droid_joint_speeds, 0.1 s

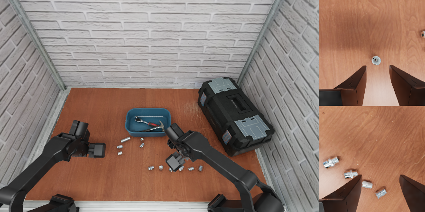R joints 39 76 57 -59 17 -2, 232 -185 116, 34 -11 -93, 58 -76 30, 47. L joints -13 66 45 -48 -4 -12, 246 259 95, 36 -1 -93, -2 -100 0, 29. Camera -115 -58 883, 63 -1 -78, 0 -100 1

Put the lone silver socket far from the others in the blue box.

[-1.28, -0.58, -0.09, 0.08, -0.71, 0.13, 0.42, -0.03, -0.03, -0.08, 0.04, 0.00, -0.01, 0.66]
